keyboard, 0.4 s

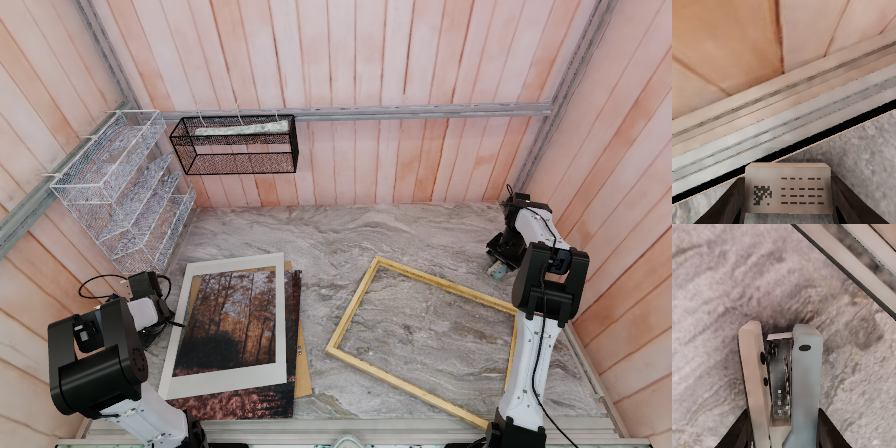R 463 807 597, 13 99 10, 61 0 -79, 39. L -525 812 411, -55 81 21, 38 1 93, 53. Camera 828, -2 72 70, 100 3 0

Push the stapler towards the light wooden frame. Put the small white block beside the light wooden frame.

R> x8 L> x8
